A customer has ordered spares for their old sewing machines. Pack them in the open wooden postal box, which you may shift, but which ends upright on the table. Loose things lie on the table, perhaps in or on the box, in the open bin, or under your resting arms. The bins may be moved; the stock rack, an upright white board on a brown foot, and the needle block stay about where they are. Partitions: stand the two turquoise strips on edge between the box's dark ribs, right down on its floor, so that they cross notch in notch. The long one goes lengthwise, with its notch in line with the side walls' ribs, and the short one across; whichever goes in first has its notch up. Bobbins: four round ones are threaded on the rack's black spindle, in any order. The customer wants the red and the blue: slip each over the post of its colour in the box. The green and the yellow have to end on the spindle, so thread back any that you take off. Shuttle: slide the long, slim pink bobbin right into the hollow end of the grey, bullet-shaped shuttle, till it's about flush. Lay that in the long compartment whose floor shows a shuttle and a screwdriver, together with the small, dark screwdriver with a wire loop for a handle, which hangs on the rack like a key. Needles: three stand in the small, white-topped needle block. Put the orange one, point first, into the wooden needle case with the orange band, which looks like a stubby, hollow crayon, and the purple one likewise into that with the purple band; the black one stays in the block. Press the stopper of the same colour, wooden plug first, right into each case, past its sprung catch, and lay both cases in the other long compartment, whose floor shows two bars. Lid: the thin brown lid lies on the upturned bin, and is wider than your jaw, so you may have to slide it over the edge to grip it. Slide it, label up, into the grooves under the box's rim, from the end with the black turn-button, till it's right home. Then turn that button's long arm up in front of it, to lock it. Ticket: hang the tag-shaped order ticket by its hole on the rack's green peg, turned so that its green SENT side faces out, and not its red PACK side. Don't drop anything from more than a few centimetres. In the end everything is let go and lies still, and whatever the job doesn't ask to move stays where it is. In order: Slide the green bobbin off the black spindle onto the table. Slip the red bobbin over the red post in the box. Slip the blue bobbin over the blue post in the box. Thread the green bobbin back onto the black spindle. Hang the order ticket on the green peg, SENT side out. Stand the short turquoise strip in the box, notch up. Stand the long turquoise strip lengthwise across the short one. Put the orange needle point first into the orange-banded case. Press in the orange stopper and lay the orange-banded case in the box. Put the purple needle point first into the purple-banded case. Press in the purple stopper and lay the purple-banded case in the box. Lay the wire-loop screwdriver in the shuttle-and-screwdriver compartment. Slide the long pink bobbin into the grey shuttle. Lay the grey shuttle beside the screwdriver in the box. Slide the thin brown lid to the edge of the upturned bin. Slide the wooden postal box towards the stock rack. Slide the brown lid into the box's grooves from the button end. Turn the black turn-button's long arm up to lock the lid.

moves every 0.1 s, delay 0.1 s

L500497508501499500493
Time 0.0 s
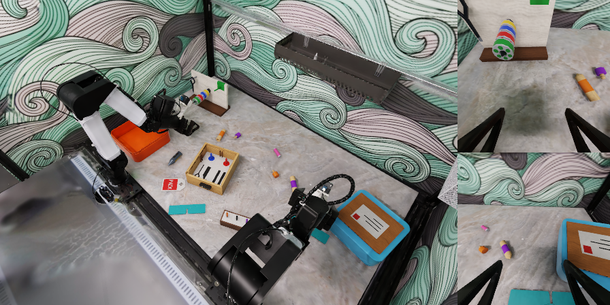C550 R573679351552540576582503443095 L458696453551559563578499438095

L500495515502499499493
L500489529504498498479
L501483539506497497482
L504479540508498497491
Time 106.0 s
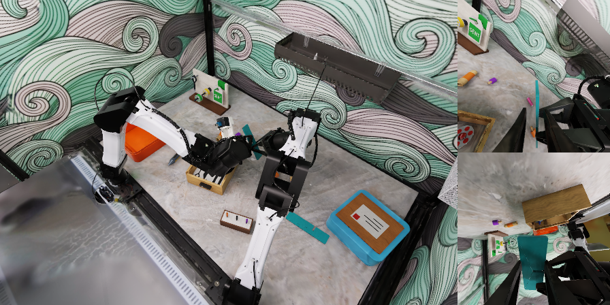C550 R524668397426558534447481417035 L519663401550523584576441471029

L502501498
hold
hold
L500501500500500500471
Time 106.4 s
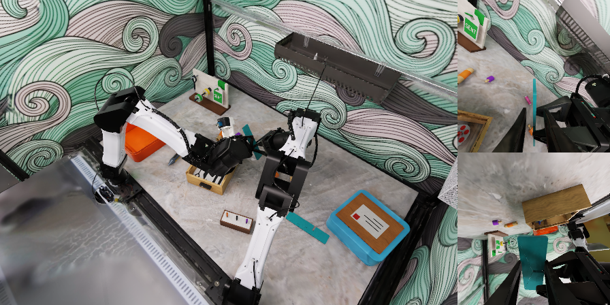C550 R524668397426558534447481417035 L520663400551523583575440471029

L500501500500500500471
L499501500500500500490
hold
hold
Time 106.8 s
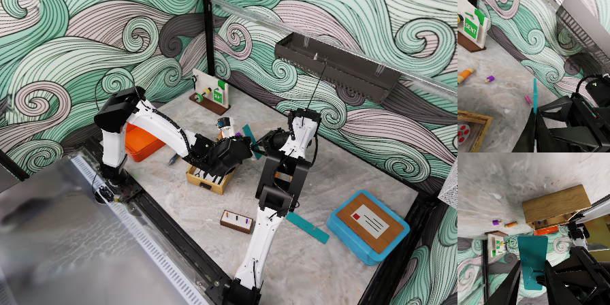C550 R524668397426558534447481417035 L520664401551523583575440471003

hold
hold
hold
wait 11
R500499500500500500514
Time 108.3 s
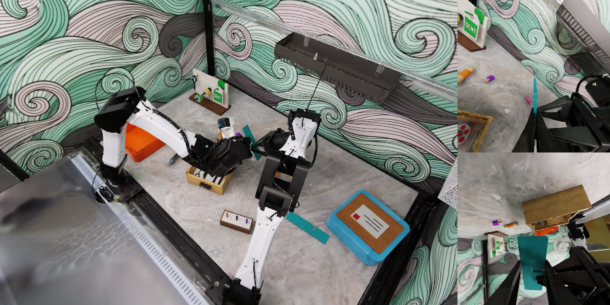C550 R524668397426558534447481417035 L520664400551523583575440471003

R500499500500500500514
R500499500500500500510
L500498500
hold
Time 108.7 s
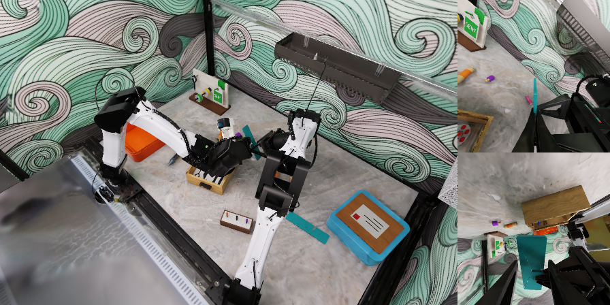C550 R523668397426558533447481417048 L520664400551523583575440471004

hold
R506495497
R513490493499501500500
R517486493500500500500
R521486494501501499500
R520502488498500496500 L500499499500503503497
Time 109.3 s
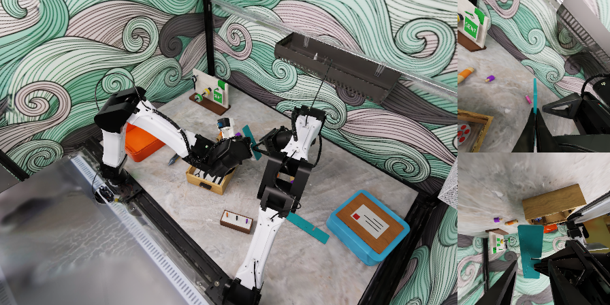C550 R527663395427558535447483417048 L520664400551523583575440471004

R518519482493500494500 L499500498500507505497
R521527474491499490500 L498499497500511509497
R525527467491499487500 L496498497500514512497
R528520464493499485500 L497496498500514512497
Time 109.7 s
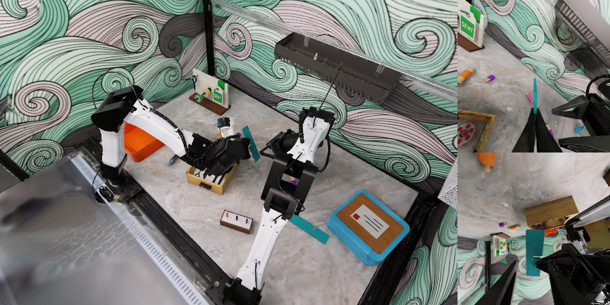C550 R532667390430564532446481418048 L519664400555526580575443467004

R531514465495499482500 L496498499501515514497
R532513467497499481500 L495502499501515516497
R532516467496498481500 L495504499502516517497
R533519467495498482500 L494504498502516517497
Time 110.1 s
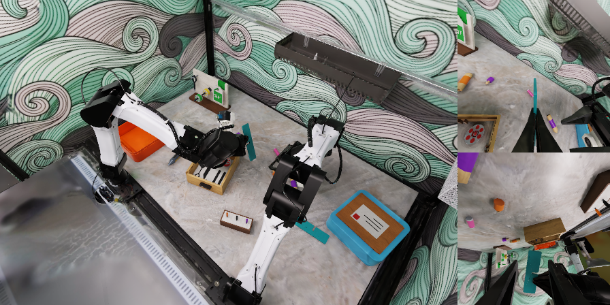C550 R541672377441576526443484419048 L517661399562533571576452456004

R534521467495498481500 L494504498502517517497
R534521467495499482500 L494504497502516516497
R534519467495499481500 L493504497502517516497
R535518468495499481500 L493504497501517516497
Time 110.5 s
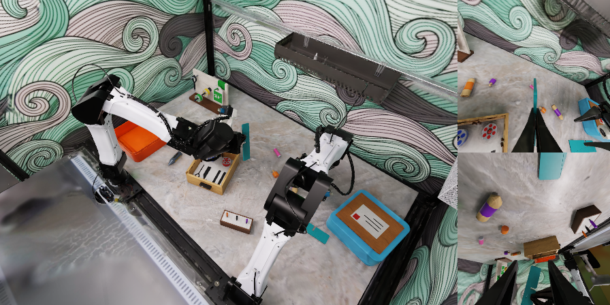C550 R549678366453586521441487420048 L515661399566541562575463445004

R535518468495498481500 L493504497501516516497
R536519467494498481500 L493504497501516516497
R537520466494498481500 L494503496501517515497
R536519467494499481500 L495500496501517514497
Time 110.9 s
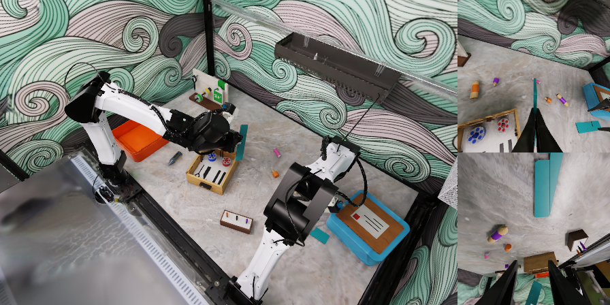C550 R558683355466593515440491420048 L511662399567552553571475435004

R536518466494499480496 L496496496501517513497
R537517467494499480500 L497494495501517512497
R537517467494498481500 L498493495501517511497
R538517467494498481500 L496493495501518513497
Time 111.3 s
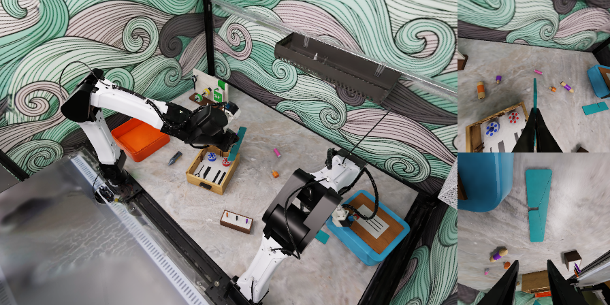C550 R565688344480598509439495421045 L508663399566561544564484425004

R536518465494498481500 L495494495501520515497
R529513475495499485500 L497493496500516511497
R525509482496499487500 L495495495500517512497
R522507487497499489500 L493496495500519514497
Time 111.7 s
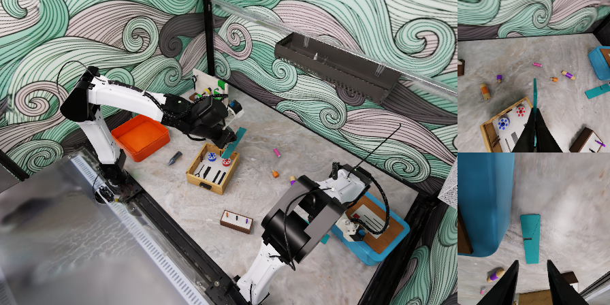C550 R571692335490599505439498421045 L506663399563569536555492417004

R516506490498499491500 L492495495500521516497
R513503492498499493500 L492495496500522517497
R511501497499499494500 L490500495501523519497
R509501498499500495500 L489506494501524521497
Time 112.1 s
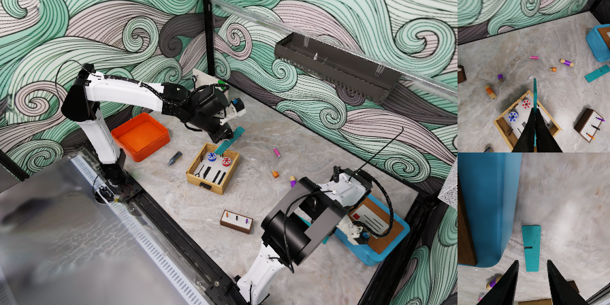C550 R574693333495600503440500420045 L503658399558578524539500408004

R508501498499500496500 L489513494500524522497
R507501498499500496500 L489515495500524522497
R506501498 L489518495500524522497
R504501498 L489520495500524521497
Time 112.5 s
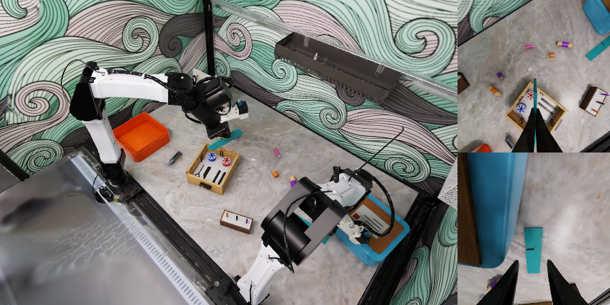C550 R575694333497600503440501420045 L500659399548586516521506402004

R503500499 L488524495499523521497
L487527495499523522497
L487528496499523522497
L487528496499523521497
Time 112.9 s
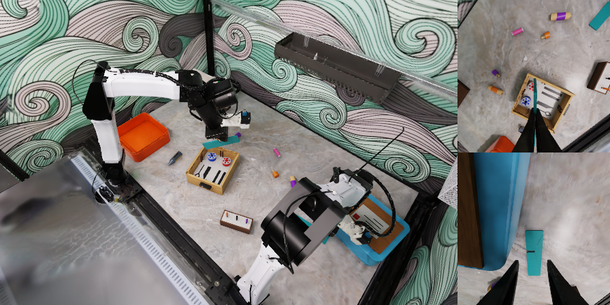C550 R576694333499600502440501420045 L497665399530595508495510401004

L487527497499523521497
L486526497499522521497
L489523496499520519497
L489521495498518518497
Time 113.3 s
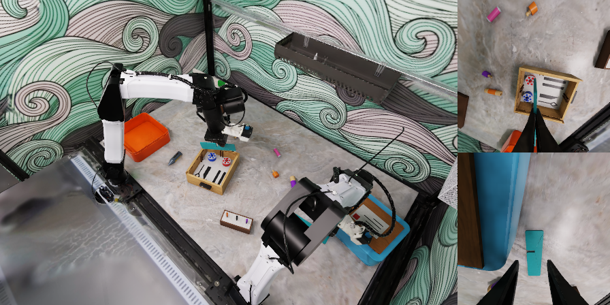C550 R576694333499600502440501420045 L494671399516599505476509403004

L490519496498514514497
L492518496498511511497
L493519497498507508497
L495520497498504506497
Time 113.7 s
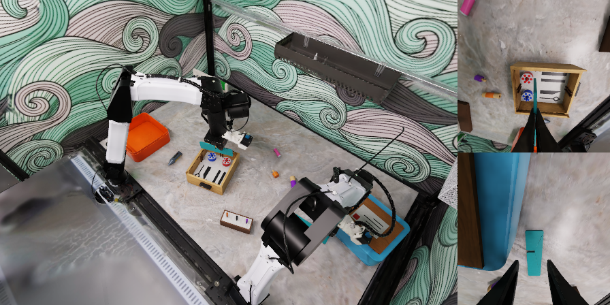C550 R576694333499600502440501420045 L493675399507600503462506408004

L495520497498502506497
L495521497498501506497
L497521498498501505497
L497522498498501505497
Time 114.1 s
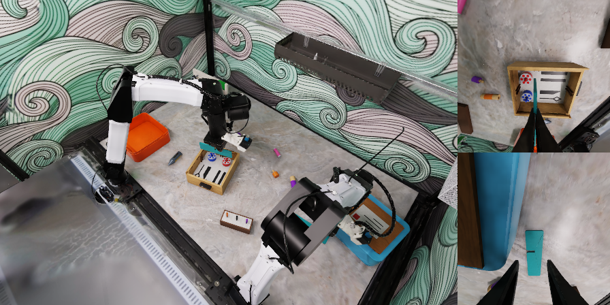C550 R576694333499600502440501420045 L492677399506600503461505408004

L497523498498501505497
L498523498498501505497
L498521498498500505497
L497518498498500504497
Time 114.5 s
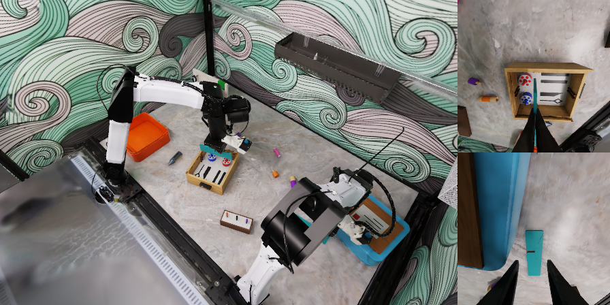C550 R576694333499600502440501420045 L492679399505600503461505408004

L496516497498500504497
L496514497498500505497
L497511497498500504497
L497511498498500504497
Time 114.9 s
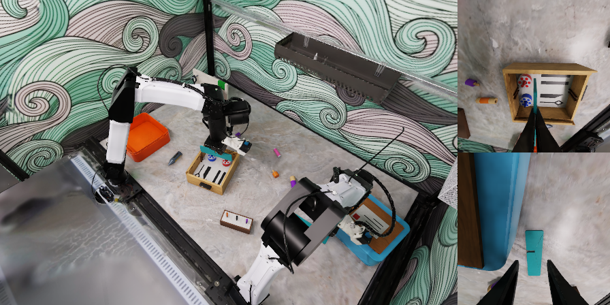C550 R576694333499600502440501420045 L492681399505600503461505408004

L497511498498500504497
L497510498498500504497
L497508497499500503497
L498504497
L498501498
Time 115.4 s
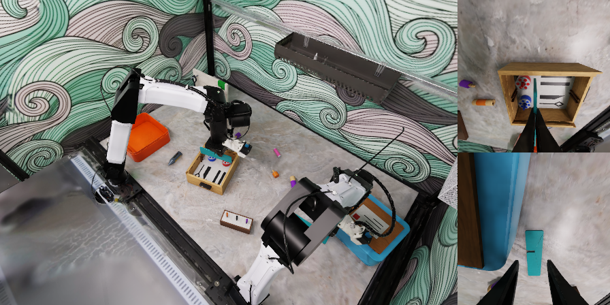C550 R576694333499600502440501420045 L492683399502600503461503408004

L498500499
L498500499
L498500499
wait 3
R500507500 L499501500
R499514501 L499502500500501501497
R499521501500501500500 L500504500
R497527500 L500505500500501501497
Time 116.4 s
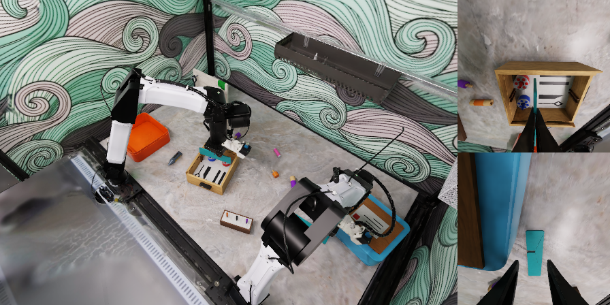C550 R576695333500600503440502420045 L491684398501600502460502408004

R497528500 L500508500500500502497
R497529501 L501510501
R497529501 L501512501500500503497
R497528500 L501514501500500503497
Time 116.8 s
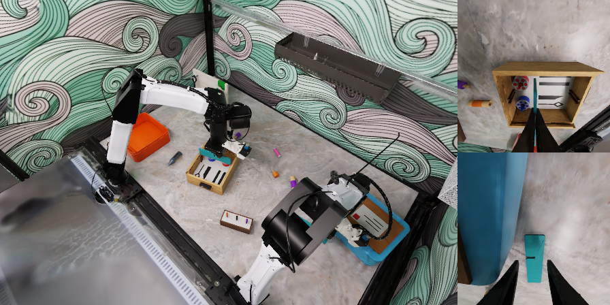C550 R576699333500600503440503420045 L491685398500600502460502408004

R498523500 L501515501500500504497
R498519500 L501515501500500504497
R498516500 L501515502500500502497
R497515500 L501516503499500500497
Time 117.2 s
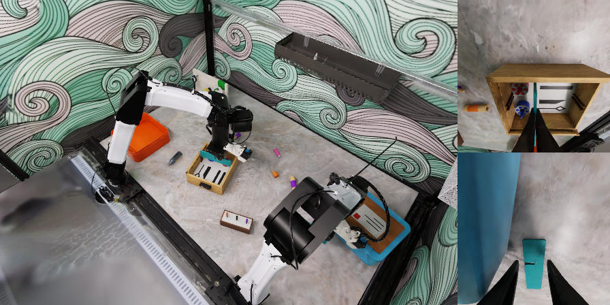C550 R576701333500600504440503420045 L492690398497600502460500408004

R496515499499501503500 L501513502
R496515499498501503500 L501512500
R496513499499501502500 L501510500499500498497
R497507499 L500512500
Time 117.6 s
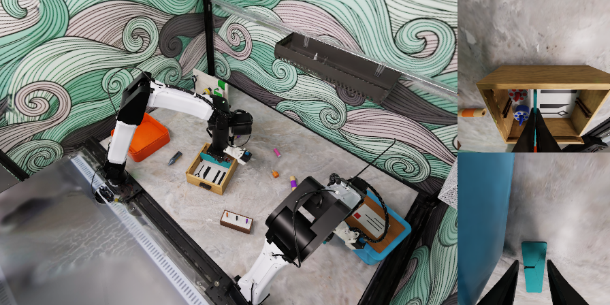C550 R576705333499600503440501420045 L492693398498600501460500408004

L500509500
L501506501
L501507501
L500507501
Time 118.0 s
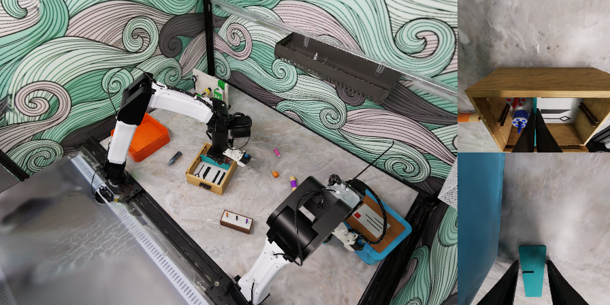C550 R576705332499600503439501420045 L491696398499600501460501408004

L500505501
L500503501
L500503501
L500503501
L500503501
L500503500
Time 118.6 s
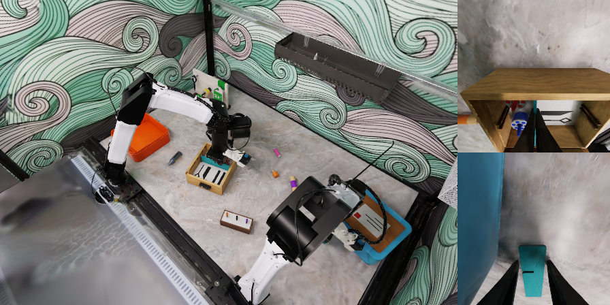C550 R576705332499600503439501420045 L491696398499600501460500408004

L500503500
L500502500
L500502500
L500502500
L500502500
L500502500
L500502500
R500500500500500500483 L500502500500500500514
R500500500500500500483 L500502501500500500510
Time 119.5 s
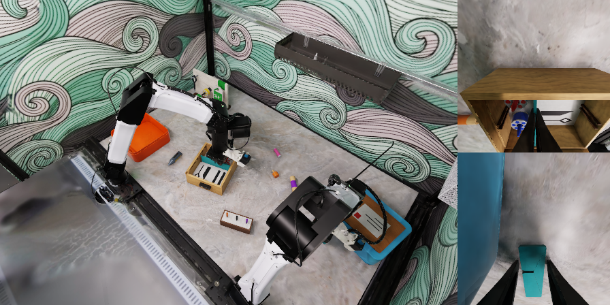C550 R575705332498600502439501420037 L491697398499600500460500408005

R501500501500500500491 L500502500500500500507
R502500501500500500493 L503495501
R502500501500500500493 L504492501
R502500502500500500493 L503492501
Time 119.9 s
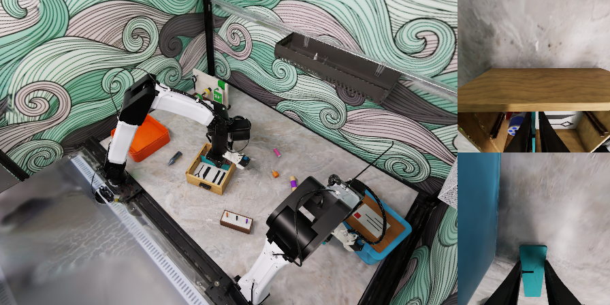C550 R575705332498600502439501420035 L490699398497600500460499408014

R502500502 L501484500500500499500
R502500502 L499477500
R502500501 L499471500
R502500502 L499470500
R502500502 L499470500
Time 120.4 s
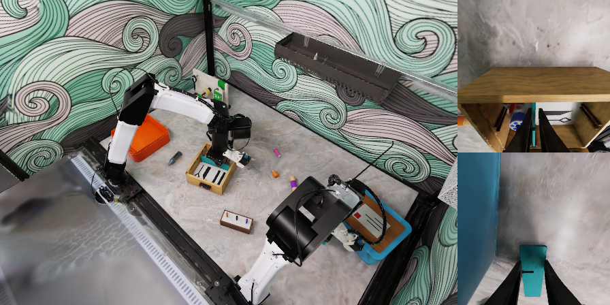C550 R575705332498600503439501420035 L491697398496600500460498408014

R502499501 L499472500
L498475500
L498480500
L499480500
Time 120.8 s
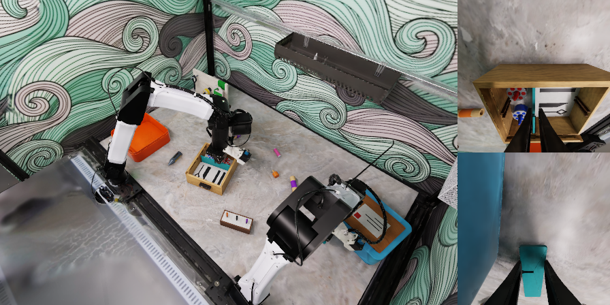C550 R576705333498600503439501421035 L491692398496600500460498408014

L500479500
L501477500
L501479500
L500482500
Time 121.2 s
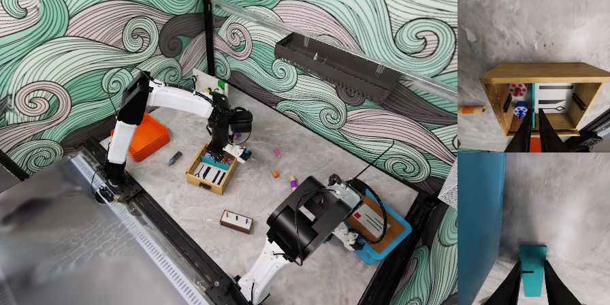C550 R576705333498600503439501421035 L491690398496600500460498408014

L500485500
L499486500
L500486500501500497500
L500486500501500497500
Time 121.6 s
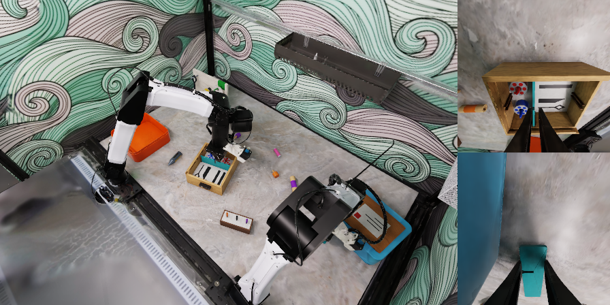C550 R576705333498600503439501421035 L491689398496600500460498408014

L501488500500500497500
L501492500
L501498500
hold
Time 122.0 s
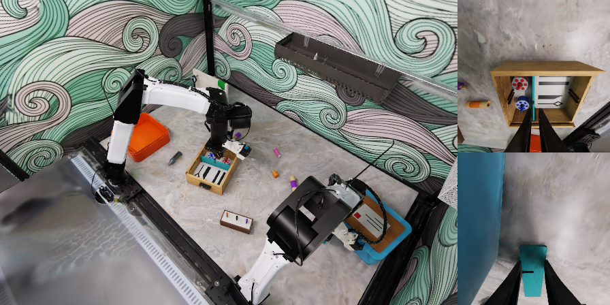C550 R576705333498600503439501421035 L491685398498600500460499408014

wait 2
L496495497504501499500
L492488494507502498500
L485477489512503496500
L479470485516503495500
L479471485517502495500
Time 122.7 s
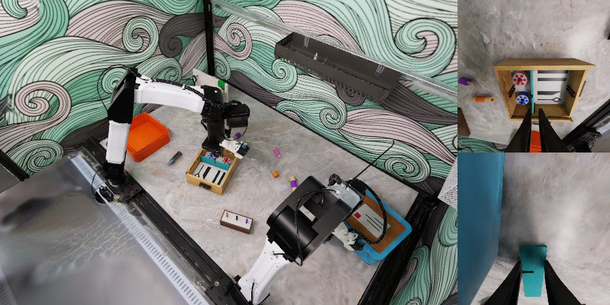C550 R576705333498600503439501421035 L488678395503600507456508410014

R499494499 L478472487518500496505
R498487498500500501490 L477475489519499497505
R498482498 L477478491518498497500
R491473501500500502490 L479480487521499496500
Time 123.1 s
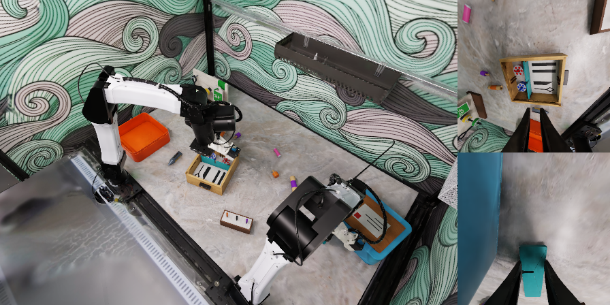C550 R575704332497600502439499421035 L483667388511597521453524415018

R483466503499499503504 L482480485523499494500
R471467507499499504500 L488488483524499493500
R460471512498498506490 L494495485523499493500
R459480510498499507490 L498500492521497493500
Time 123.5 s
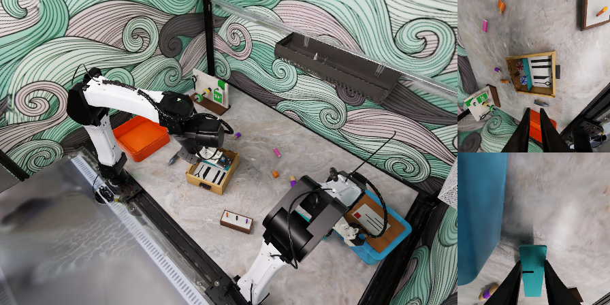C550 R571697334495600500441497420035 L479661380518592535450539423018

R457483510497500508490 L501501494520497493508
R457483510498501508504 L502503493520497493508
R455480512498501508500 L502505491521498493500
R453479513498501509490 L504508488521499494500
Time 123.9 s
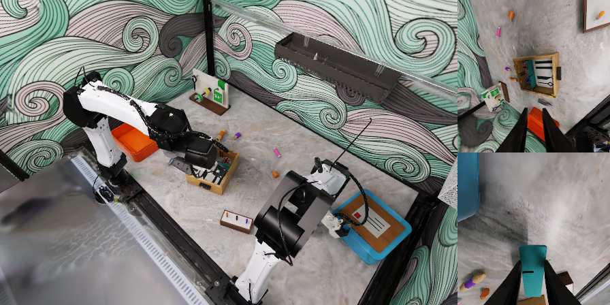C550 R559694337488599494444488418035 L479659374525584548452554431025

R452479513498501510490 L505508488521499493500
R451480511498501510490 L507507489521499493500
R450480510497501510504 L512508488522499491500
R450480510497502510500 L517509486522500490500
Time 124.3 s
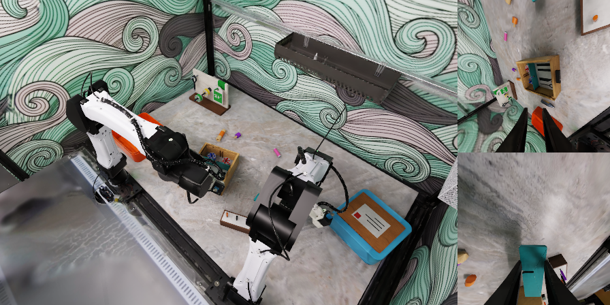C550 R544690343480597490448481417035 L480662367530574561451567443025

R451479510497502510490 L520509484521501489500
R451480509496502511490 L524511483521501489500
R450481508495502511504 L526512482520502489500
R452484506495502511500 L527513483520502489500
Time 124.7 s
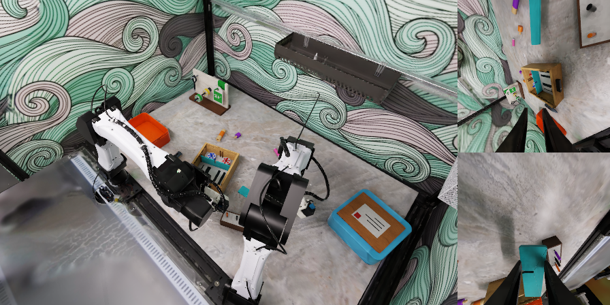C550 R533686347475596488451477416035 L485665361535563569454576454025

R463489502494502510490 L519509489516502491500
R469492500494503509490 L516507491515502491500
R473494500494503508490 L514505492514502492500
R473494500494502507504 L515506491514502493500
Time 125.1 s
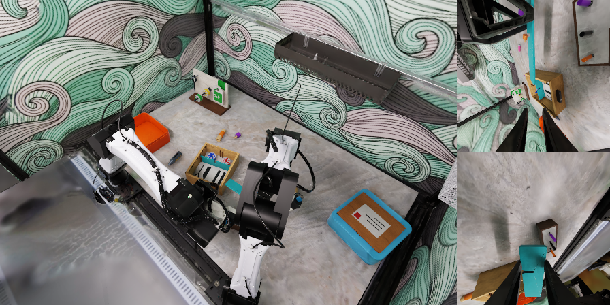C550 R523682351469594486453473416035 L491669356540552575458583464025

R473494500495501507500 L513508491513502494500
R477495498495501507490 L510507494512502495500
R482496496495502506490 L508504496511502495500
R484496496495502506504 L507504496510502496500
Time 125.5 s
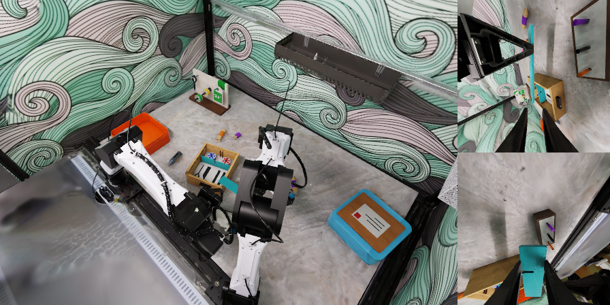C550 R517681353467593485455470416035 L494672353542547578460586469025

R484496497495502506500 L507504495510502496500
R483496497495501506490 L507506495510503496500
R482496497495501505490 L507507495511503496500
R484497496496501505504 L505506496510503497500
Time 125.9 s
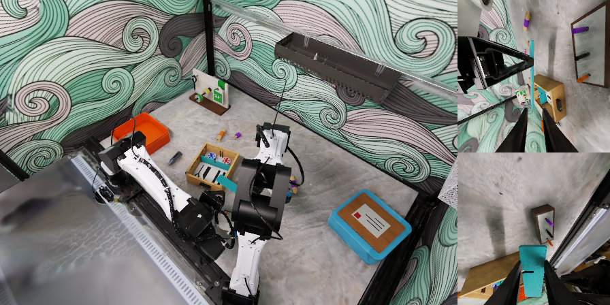C550 R515680354465592483456468416035 L496672352543544579461588472025

R488497495496502505500 L505504497509502497500
R491498494496502504490 L503503498508502497500
R492498494496502504490 L503502499507502497500
R492498494496502504504 L502502499507502498500
